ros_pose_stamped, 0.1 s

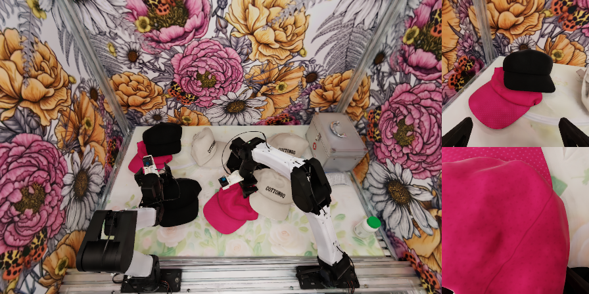R 336 -25 44, -14 19 -97, 91 40 -5, 93. L 387 340 134, 94 27 -21, 27 -96 -2, 93. Camera -133 58 866, 65 0 -76, -2 -100 -1
right_pose: {position: {x: 0.3359, y: -0.0246, z: 0.0445}, orientation: {x: -0.546, y: -0.829, z: -0.042, w: 0.111}}
right_gripper: {position: 0.0932}
left_pose: {position: {x: 0.3872, y: 0.3398, z: 0.1336}, orientation: {x: -0.770, y: -0.101, z: -0.624, w: 0.092}}
left_gripper: {position: 0.0932}

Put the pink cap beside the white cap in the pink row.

right_pose: {position: {x: 0.3386, y: -0.0190, z: 0.0546}, orientation: {x: -0.550, y: -0.825, z: -0.067, w: 0.113}}
right_gripper: {position: 0.0859}
